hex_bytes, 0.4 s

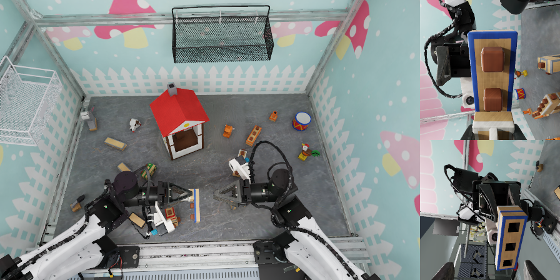R 35 713 236, -100 2 -6, 1 99 15, 64. L -55 739 244, 99 12 8, -13 99 8, 30. Camera 986, 1 86 51, 100 -2 0

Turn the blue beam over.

7F17F987780D7ED82F52081C7E97F482C801806FF7
